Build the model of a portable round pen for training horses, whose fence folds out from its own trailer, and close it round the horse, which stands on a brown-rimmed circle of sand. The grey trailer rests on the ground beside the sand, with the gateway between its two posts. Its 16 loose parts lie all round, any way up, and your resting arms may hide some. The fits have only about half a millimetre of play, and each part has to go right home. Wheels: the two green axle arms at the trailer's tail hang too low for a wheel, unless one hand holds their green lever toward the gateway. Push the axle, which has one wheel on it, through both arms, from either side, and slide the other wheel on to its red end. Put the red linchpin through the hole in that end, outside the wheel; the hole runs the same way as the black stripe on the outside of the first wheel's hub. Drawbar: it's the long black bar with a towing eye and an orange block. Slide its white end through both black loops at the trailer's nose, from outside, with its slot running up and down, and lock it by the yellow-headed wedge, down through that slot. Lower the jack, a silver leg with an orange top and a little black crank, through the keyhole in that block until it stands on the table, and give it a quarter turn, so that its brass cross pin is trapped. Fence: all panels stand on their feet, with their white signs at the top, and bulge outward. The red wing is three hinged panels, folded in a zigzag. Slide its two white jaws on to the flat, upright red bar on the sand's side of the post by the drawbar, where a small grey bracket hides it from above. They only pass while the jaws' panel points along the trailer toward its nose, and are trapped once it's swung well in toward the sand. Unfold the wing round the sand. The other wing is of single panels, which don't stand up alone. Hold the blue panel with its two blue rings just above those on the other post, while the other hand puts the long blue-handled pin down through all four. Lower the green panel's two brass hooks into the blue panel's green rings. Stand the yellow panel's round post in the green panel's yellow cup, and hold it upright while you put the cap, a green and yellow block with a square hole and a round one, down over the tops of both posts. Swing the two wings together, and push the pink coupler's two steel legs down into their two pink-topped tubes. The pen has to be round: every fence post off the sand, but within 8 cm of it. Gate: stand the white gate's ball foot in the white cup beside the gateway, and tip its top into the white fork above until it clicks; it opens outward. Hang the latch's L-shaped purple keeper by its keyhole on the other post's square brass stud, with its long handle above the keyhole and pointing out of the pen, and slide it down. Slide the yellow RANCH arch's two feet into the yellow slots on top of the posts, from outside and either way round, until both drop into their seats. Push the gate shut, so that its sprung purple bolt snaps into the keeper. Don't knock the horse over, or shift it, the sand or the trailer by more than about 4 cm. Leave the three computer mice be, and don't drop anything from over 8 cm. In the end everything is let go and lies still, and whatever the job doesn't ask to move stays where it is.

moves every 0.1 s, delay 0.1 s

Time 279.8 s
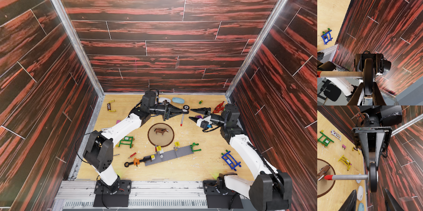C551 R544649357408511538512416553044 L532648359599515501512415551011

R493497505
R493498505
R492498505501501501500
R493497504
R496496503
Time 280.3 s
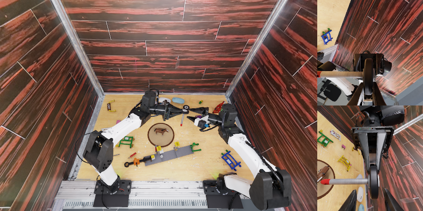C551 R542650358408512538512416553044 L532647359599515501512415551011

R498495502
R499495502
R499496502
R498496501
R499497501
